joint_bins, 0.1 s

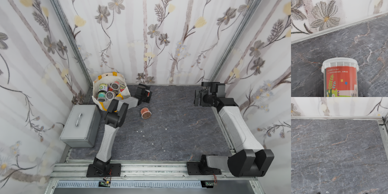R joints -1 73 71 -40 0 0, 341 -310 233, 74 -2 -67, -2 -100 1, 74. L joints -25 135 95 7 0 0, 555 48 25, 76 -35 -55, -42 -91 0, 74. Camera -147 72 882, 64 -3 -77, -2 -100 2

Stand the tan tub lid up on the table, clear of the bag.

128 128 128 128 128 128 255 129 119 126 121 129 129 254
